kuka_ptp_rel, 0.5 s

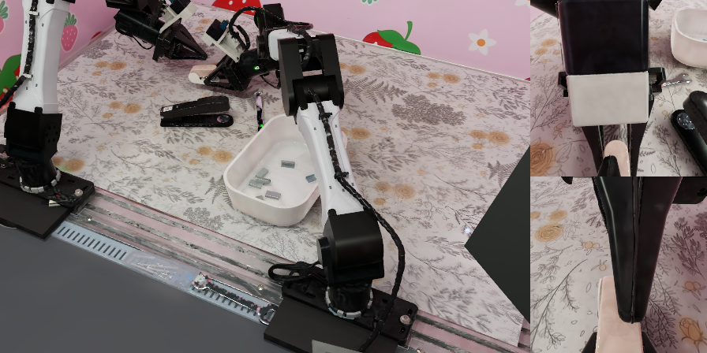R joints 38 160 136 -27 -53 -45, 414 179 37, -19 86 -47, 98 21 -1, 27. L joints 7 125 82 -44 69 88, 414 204 90, 15 -92 -36, -99 -15 -2, 0. Camera -535 -444 795, 65 34 -69, 45 -89 -2

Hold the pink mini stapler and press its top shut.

R: PTP_REL {A1 -0.57, A2 2.41, A3 3.89, A4 -1.22, A5 -0.75, A6 -1.14}
R: GRIP(0.0)
L: PTP_REL {A1 0.64, A2 0.27, A3 1.08, A4 -2.78, A5 0.52, A6 1.94}
